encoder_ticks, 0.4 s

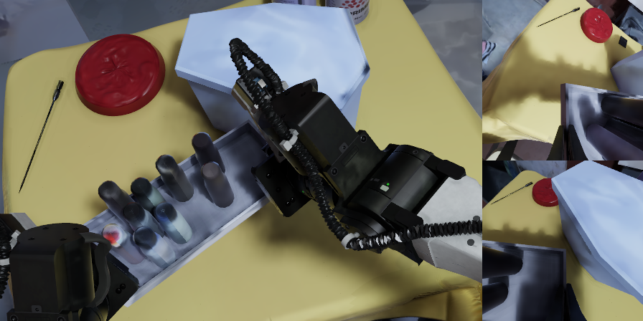R joints 37 78 57 -24 7 6, 321 -15 180, 64 32 -70, 47 -88 2, 3. L joints -14 46 46 -52 -12 -45, 229 208 179, 62 6 -78, 46 -83 31, 5. Camera -7 0 860, 43 3 -90, -19 -97 -13
2465,2935,2699,1774,2128,2111,3,1887,2574,2568,1453,1913,1537,5

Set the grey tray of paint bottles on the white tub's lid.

2469,2920,2857,1609,2156,2146,0,1889,2628,2762,1381,1934,1567,0
